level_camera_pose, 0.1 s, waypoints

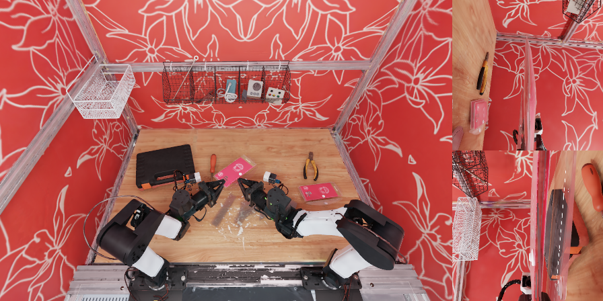R 54 710 431, -64 11 76, 8 99 -8, 10. L -22 719 430, 75 0 66, -6 -100 6, 9. Camera 875, -1 77 64, 100 1 0
R513678358436511576508599492010 L495680358575500566494400506009

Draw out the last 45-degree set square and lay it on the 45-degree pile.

R513678357435511576508599493003 L495680358575500566494400506003
